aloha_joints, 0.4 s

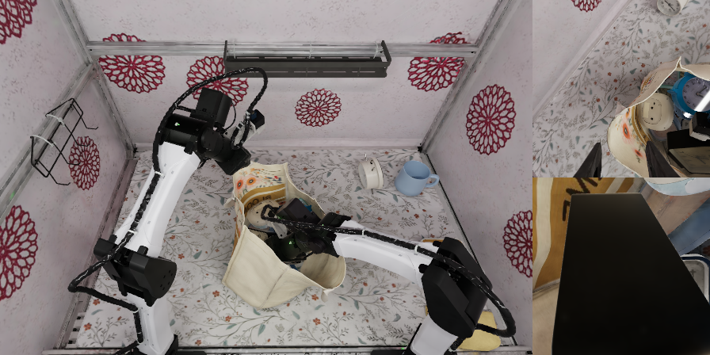R joints 48 100 70 -32 -21 38, 236 49 111, 5 58 -82, 30 -79 -54, 46. L joints -21 109 129 -74 9 29, 410 118 321, 49 -35 -80, -75 -63 -18, 41. Camera -128 62 891, 64 -1 -77, -1 -100 0
[-0.359, 1.902, 2.255, -1.297, 0.160, 0.508, 0.44, 0.834, 1.741, 1.226, -0.550, -0.368, 0.659, 0.49]

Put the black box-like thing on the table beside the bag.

[-0.359, 1.902, 2.255, -1.297, 0.160, 0.508, 0.44, 0.835, 1.663, 1.375, -0.967, -0.180, 0.426, 0.28]
